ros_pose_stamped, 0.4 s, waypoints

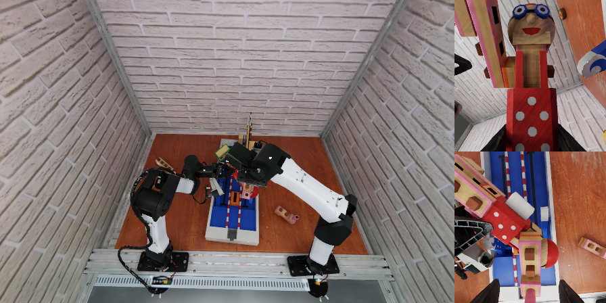R 250 -36 287, 45 -1 -89, -16 -98 -7, 55. L 328 28 198, -1 -100 4, 43 -4 -90, 46. Camera -118 50 890, 63 1 -78, 2 -100 1
right_pose: {position: {x: 0.2498, y: -0.0364, z: 0.2866}, orientation: {x: -0.969, y: 0.086, z: -0.230, w: 0.015}}
right_gripper: {position: 0.0550}
left_pose: {position: {x: 0.3279, y: 0.0278, z: 0.1984}, orientation: {x: 0.157, y: 0.675, z: -0.704, w: 0.158}}
left_gripper: {position: 0.0460}

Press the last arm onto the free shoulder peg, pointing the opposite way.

right_pose: {position: {x: 0.2507, y: -0.0484, z: 0.2674}, orientation: {x: -0.978, y: 0.033, z: -0.202, w: -0.024}}
right_gripper: {position: 0.0556}
left_pose: {position: {x: 0.3280, y: 0.0277, z: 0.2025}, orientation: {x: 0.163, y: 0.670, z: -0.705, w: 0.165}}
left_gripper: {position: 0.0001}
